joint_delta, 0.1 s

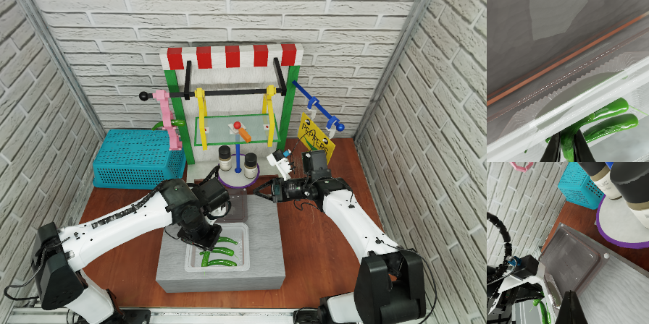R joints 10 81 61 -29 -59 10, 307 -103 237, 18 90 -40, 49 -44 -75, 0. L joints -53 94 83 -73 10 -29, 167 36 173, -8 -19 -98, -41 -89 21, 11. Camera -115 -57 903, 62 0 -78, 0 -100 1

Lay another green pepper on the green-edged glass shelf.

L500501503498500500496
